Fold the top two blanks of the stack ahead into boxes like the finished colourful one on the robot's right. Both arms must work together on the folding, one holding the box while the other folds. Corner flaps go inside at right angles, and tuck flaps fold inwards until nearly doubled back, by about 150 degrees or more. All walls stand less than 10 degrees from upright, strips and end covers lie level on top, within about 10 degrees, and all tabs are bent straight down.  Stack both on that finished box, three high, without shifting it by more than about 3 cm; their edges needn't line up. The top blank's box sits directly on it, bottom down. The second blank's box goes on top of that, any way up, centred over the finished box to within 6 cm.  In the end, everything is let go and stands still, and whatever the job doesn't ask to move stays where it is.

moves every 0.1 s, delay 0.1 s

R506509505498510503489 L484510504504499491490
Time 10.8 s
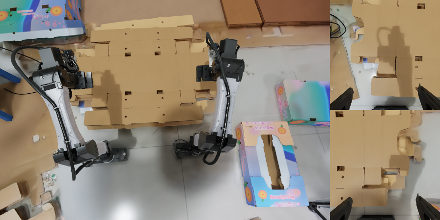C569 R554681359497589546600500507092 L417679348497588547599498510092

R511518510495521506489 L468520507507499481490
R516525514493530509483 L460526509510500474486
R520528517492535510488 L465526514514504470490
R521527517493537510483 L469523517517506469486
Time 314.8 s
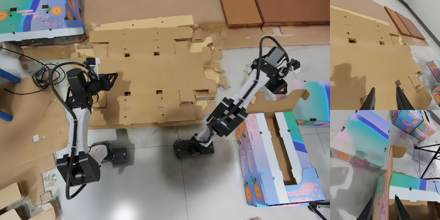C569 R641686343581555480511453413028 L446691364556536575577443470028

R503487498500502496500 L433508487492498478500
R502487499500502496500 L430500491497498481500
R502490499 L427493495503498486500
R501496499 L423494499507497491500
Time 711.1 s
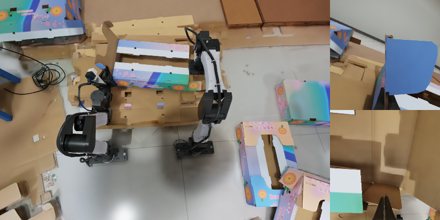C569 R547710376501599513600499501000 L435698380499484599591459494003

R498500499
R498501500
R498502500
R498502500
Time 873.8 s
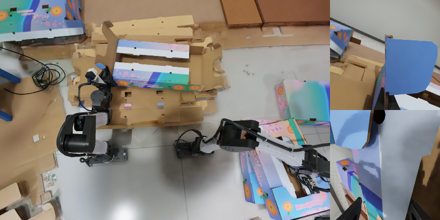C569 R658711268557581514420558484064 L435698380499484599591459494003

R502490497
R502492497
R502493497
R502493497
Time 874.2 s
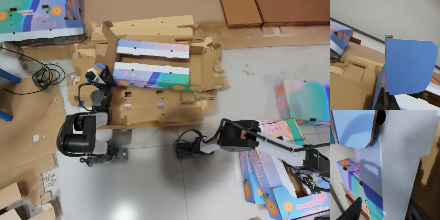C569 R658709268557581514420558485064 L435698380499484599591459494003

R502494498
R501497498
hold
hold
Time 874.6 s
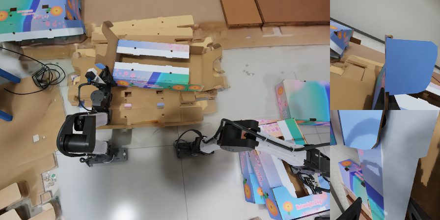C569 R659708268557581513420559485064 L435698380499484599591459494003

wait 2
R495498499
R490497498
R487492498
R485487499
R478472497
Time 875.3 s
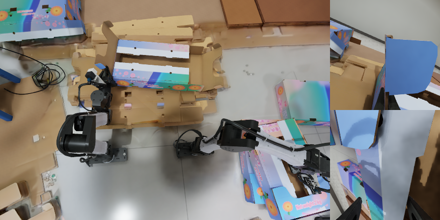C569 R658709268556582514419557486064 L435698380499484599591459494003

R475457494498499497500
R484456483490494496489
R495464474483487496489
R500479467478483499483
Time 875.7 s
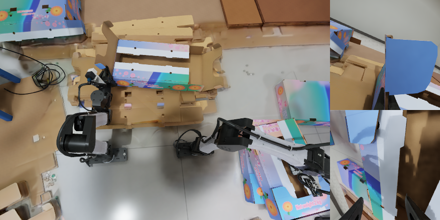C569 R652699265554583512419555483056 L435698380499484599591459494003

R503493462475481503488
R503503461474480506482
R503502460472479506487
R500503458472479506484
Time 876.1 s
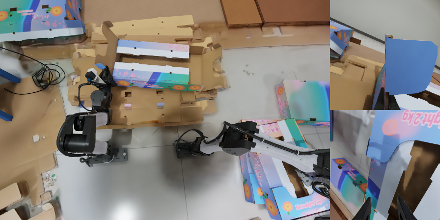C569 R654694255552585502423548458033 L435698380499484599591459494003

R498505455472479506490
R495509453472479507485
R495512452472479508490
R497511451472478507485
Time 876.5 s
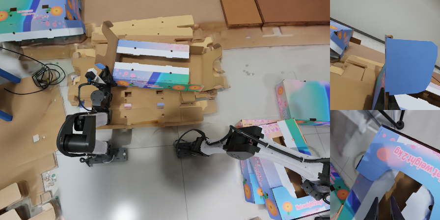C569 R654695242550586489432530433013 L435698380499484599591459494003

R496511452472478507490
R496517467479483507500
R494526483486488507500
R493534495492492507500
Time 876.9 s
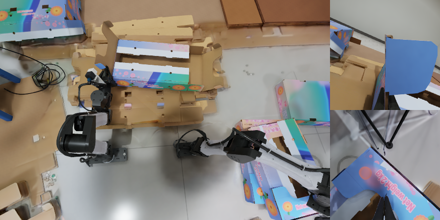C569 R655697228551582475445509417000 L435698380499484599591459494003

R492531499495494506500
R491516501496496503500
R492505501497497501500
R492499502
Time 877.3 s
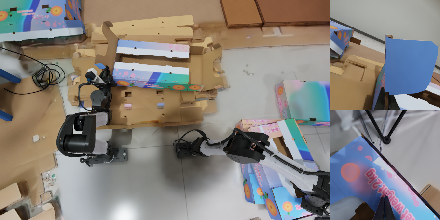C569 R655708227547584475449503414000 L435698380499484599591459494003

R493497502
R493498502
R493500502
R493501503
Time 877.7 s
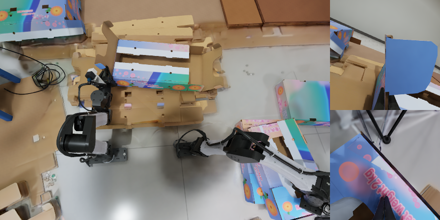C569 R655709227548584474450502413000 L435698380499484599591459494003

R492502503
R492501503
R492501503
R492499502
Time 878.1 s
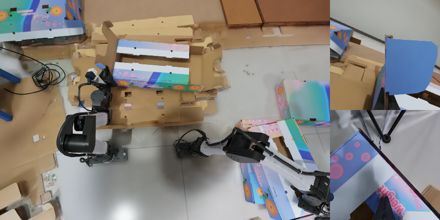C569 R654710227548584474450502414000 L435698380499484599591459494003

R493498502
R493496502
R493496502
R493496502
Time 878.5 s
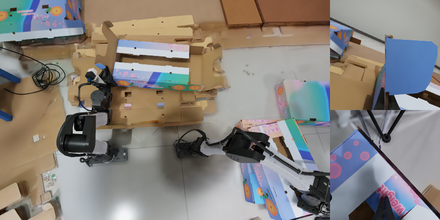C569 R654711227547584474450502414000 L435698380499484599591459494003

R493496502
R495495502
R497496501
hold
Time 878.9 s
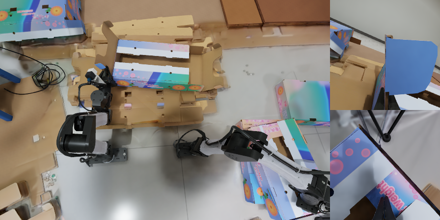C569 R653710228548584474450501413000 L435698380499484599591459494003

hold
hold
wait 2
R499479507501498500500
R498458513502497500500
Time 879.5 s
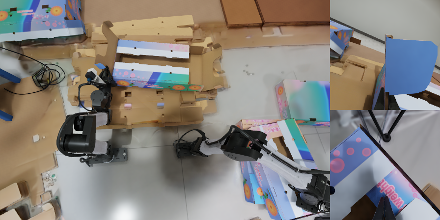C569 R652710229547584474451501413000 L435698380499484599591459494003

R497445531504492498500
R499444546505487495500
R496455563509483496500
R496457568510481496500
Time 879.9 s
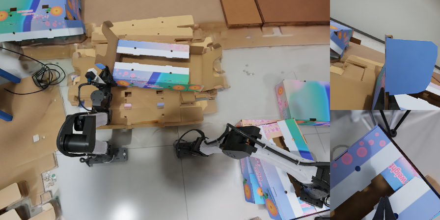C569 R648697238546587482457504410000 L435698380499484599591459494003

R496464571510481495514
R496472574510482495506
R494479578511482496500
R492485579512483499500
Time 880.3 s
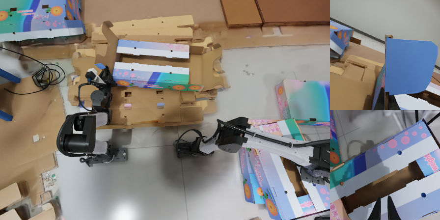C569 R645686261551586499476513404005 L435698380499484599591459494003

R490491578514484501506
R489494577514485502506
R488494577514485503505
R487492578514485503500
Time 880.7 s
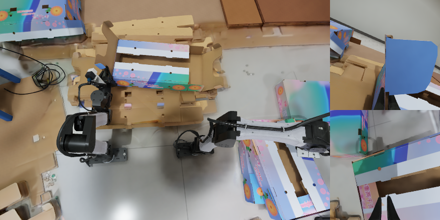C569 R643682286551584517496522403007 L435698380499484599591459494003

R484494577514485503500
R481496576514484503500
R476500574515483504507
R474502574515482503507
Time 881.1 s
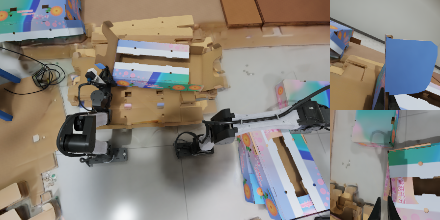C569 R637680311544582536515533407010 L435698380499484599591459494003

R472505574516481504507
R471505574516481505500
R470505573515481505506
R469505573515481506505
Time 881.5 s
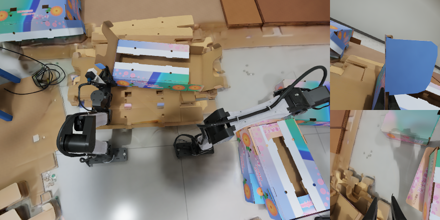C569 R629681335535576556535544418019 L435698380499484599591459494003

R468506573514480506506
R468505572514480507500
R465514568513480507507
R464525565512479508506
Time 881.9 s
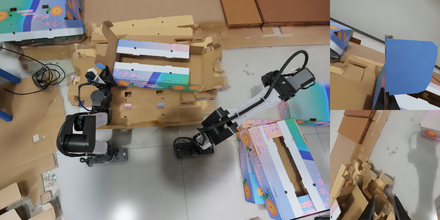C569 R620681359521565573554554435027 L435698380499484599591459494003

R460537560510479510508
R458539559510478510505
R457543558509478510507
R456546557508477510505
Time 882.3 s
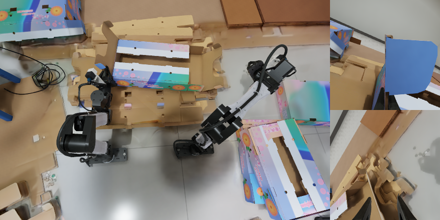C569 R609688379503554584567561458036 L435698380499484599591459494003

R456546555508477510508
R455546554507477510506
R460543538505481510500
R465541522502484509500
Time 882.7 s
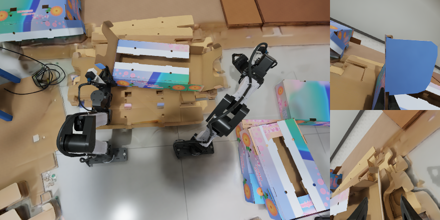C569 R596699398482542589574566484045 L435698380499484599591459494003

R471537511501487508500
R472534510502488507500
R478529507500491507500
R485523504497494507500
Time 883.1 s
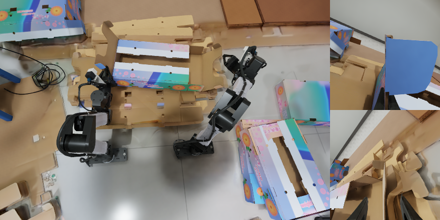C569 R588707403470536588574568497045 L435698380499484599591459494003

R492516502496496506500
R495513503497497505500
R495513503497497505500
R496513503497497505500
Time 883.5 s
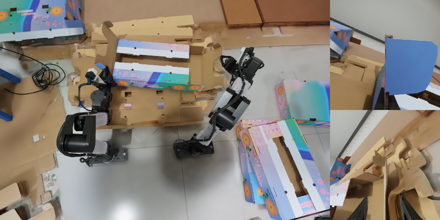C569 R586709403468536587572569498045 L435698380499484599591459494003

R496510502498498504500
R497503502
R498499501
hold
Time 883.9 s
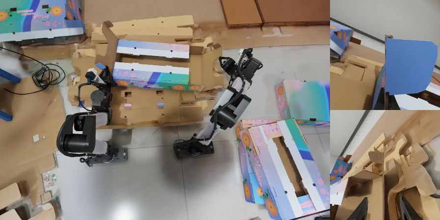C569 R585712403464537586570572498045 L435698380499484599591459494003

hold
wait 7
R498501510500500499496
R495503518
R496502516
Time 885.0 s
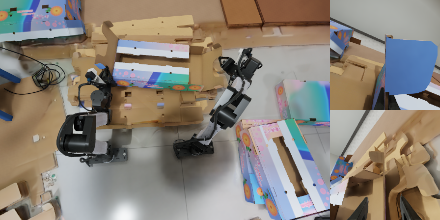C569 R584712404463537586569572499043 L435698380499484599591459494003

R498502516500502499494
R500500516501503498494
R499501517500503498500
R500501512
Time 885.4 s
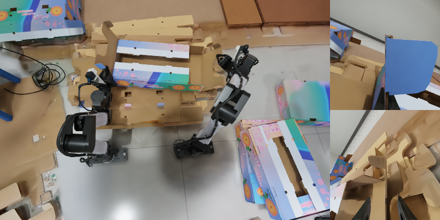C569 R582714410463536585569572500037 L435698380499484599591459494003

R502501510500502499491
R503500509501502498491
R501501510
R500501510
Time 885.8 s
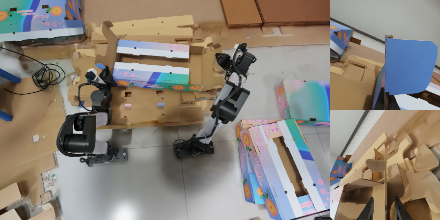C569 R581715412463537585570572499028 L435698380499484599591459494003

R500501510
R501501510
R502500508
R503499505
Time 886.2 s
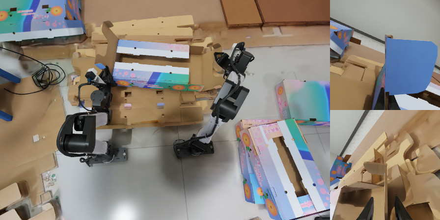C569 R580716415463537585570572499028 L435698380499484599591459494003

R504498503
R504497503
R503497503
R503497503
R503498502
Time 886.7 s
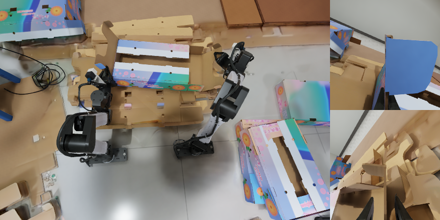C569 R580716415464537585570571499028 L435698380499484599591459494003

R502499502
R501499501
hold
hold
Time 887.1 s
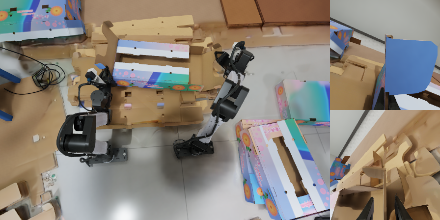C569 R581715416465537586571571498028 L435698380499484599591459494003

hold
R500500500500500501492
R500501500500500501492
R500501500499500500489
R500501499499500500492
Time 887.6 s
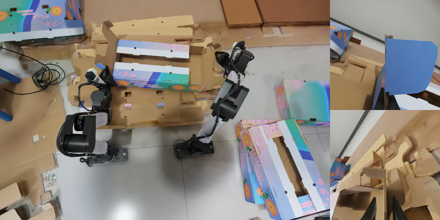C569 R581715416465537586571571498019 L435698380499484599591459494003

hold
hold
hold
hold
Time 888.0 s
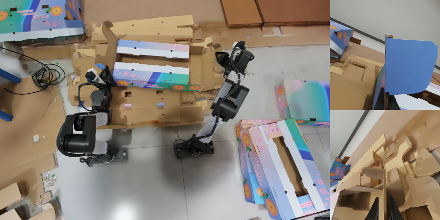C569 R581715416465537586570571498013 L435698380499484599591459494003

hold
hold
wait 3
R500499500501500500494
R500500500500500500494
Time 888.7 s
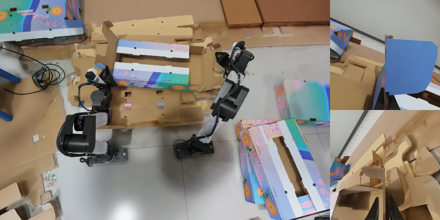C569 R581716416465537586570571498011 L435698380499484599591459494003

hold
hold
hold
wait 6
R500500500500500500495
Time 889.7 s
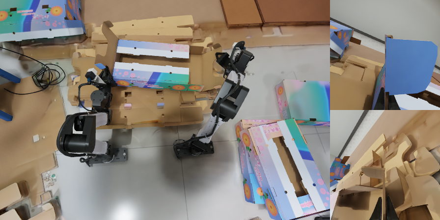C569 R581716416465537586570571498005 L435698380499484599591459494003

R500500500500500500495
hold
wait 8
R497494500500500496498
R494488500500501491498
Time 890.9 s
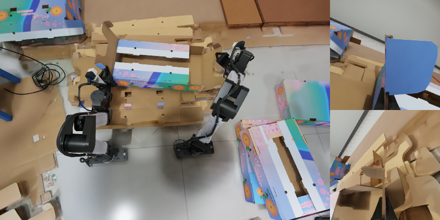C569 R580716416465537586571571498003 L435698380499484599591459494003

R491483499500501487498
R490478499500502484498
R489476499500502484498
R489475499500502484498
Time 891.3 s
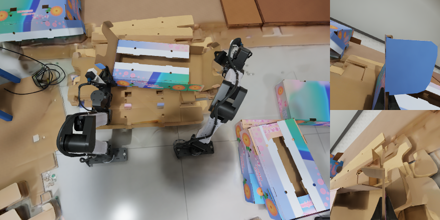C569 R578713416470543585579561497003 L435698380499484599591459494003

R489474499500502485498
R488474499500502485498
R487475498501502485498
R487476498501503485498
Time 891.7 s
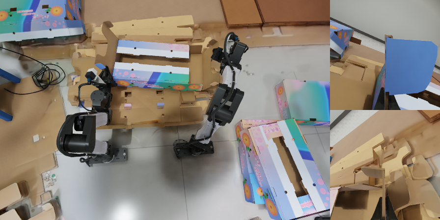C569 R574708416478549584589546496003 L435698380499484599591459494003

R486476498501503486498
R486475498501503486498
R485475498501503486498
R484476498501503486498
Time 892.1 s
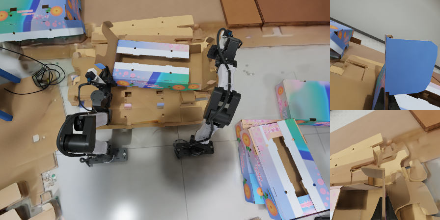C569 R570703416487553584595530495003 L435698380499484599591459494003

R483477498501503486498
R483478498501503487498
R483479498501503487498
R483480498501503487498
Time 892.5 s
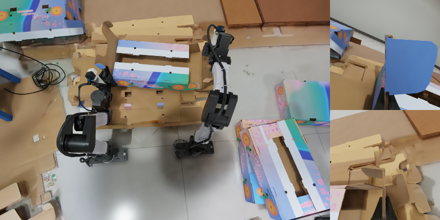C569 R564699417497555583599513495003 L435698380499484599591459494003

R482481498501503487498
R482482498501503487498
R482482498501503487498
R482483497501503488498
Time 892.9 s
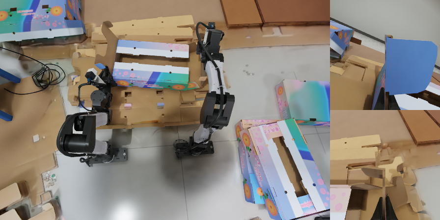C569 R558696417507556583600496494003 L435698380499484599591459495003

R482485497501503488498
R481486497501503488498
R481487498501503487498
R481488498500503487498
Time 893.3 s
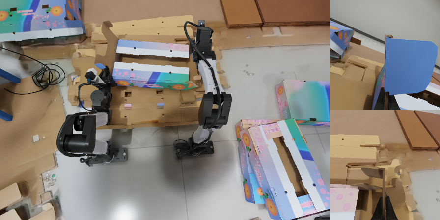C569 R552693417516554582598480493003 L435698380499484599591459494003

R482491499500503487498
R482494501500502486498
R482497503500502486498
R482497503500502485498
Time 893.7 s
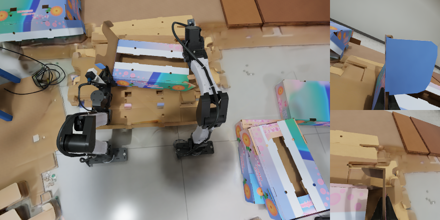C569 R545691417525552582594466493003 L435698380499483599591459494003

R481498503500502485498
R482499503500502485498
R482500504500502485498
R482501504500502485498
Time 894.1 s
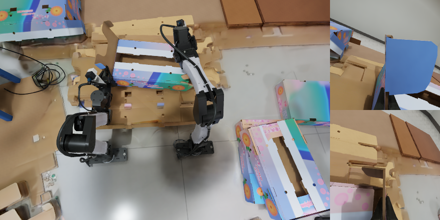C569 R538691417534548581587451493003 L435698380499483599591459494003

R488500503500502490498
R489500503500502491498
R490501503501501491498
R490501503501501491498
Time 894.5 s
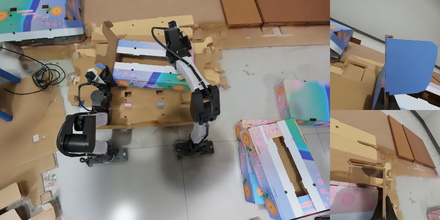C569 R533692418540544580580441493003 L435698380499484599591459494003

R493500502501501494498
R493500502501501495498
R493500502501501495498
R491500503501501494498
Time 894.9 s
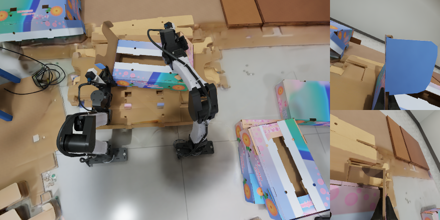C569 R531693418543542580575435493003 L435698380499484599591459494003

R491500503501501494498
R492500503501501494498
R494499502501501496498
R497498502
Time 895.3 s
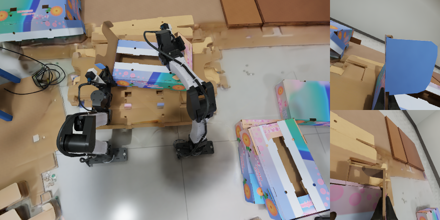C569 R528694418546539580571430493003 L435698380499484599591459494003

R498498502
R499498502
R499497502
R499497502
R499498502
R500498501
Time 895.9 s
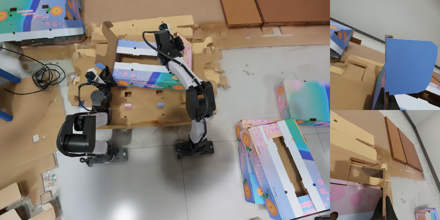C569 R528694418547539580570429493003 L435698380499484599591459494003

R501498501
R501497501
R501497501
R501497501
R501498500
R501498500
R502496500 L500499500
R502495500 L500497500
R502491500501501502498 L501492500
R502487501 L501488501499501499497
R503482501500501503498 L501481502
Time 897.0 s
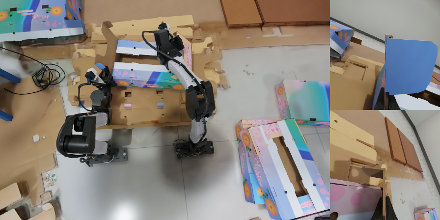C569 R527693419547538580569428494003 L435698380498485599591459495003

R503479501500501504498 L501478502499501498497
R502477501500501505498 L502475503
R502477502500500506498 L502472503500501498497
R502478503500500507498 L501472503500501498497
